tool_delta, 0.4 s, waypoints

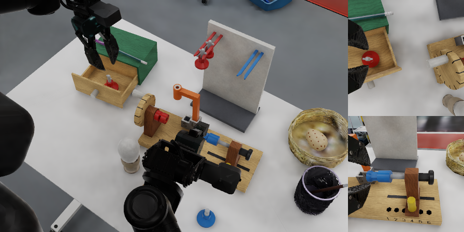R 67 840 542, 30 67 68, -31 74 -59, 33. L -188 848 795, 20 96 -17, -70 2 -72, 29. Camera 967, 0 81 59, 100 0 0

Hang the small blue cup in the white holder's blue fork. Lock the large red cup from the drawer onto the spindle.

R500500500500500500501 L493501511497497503499
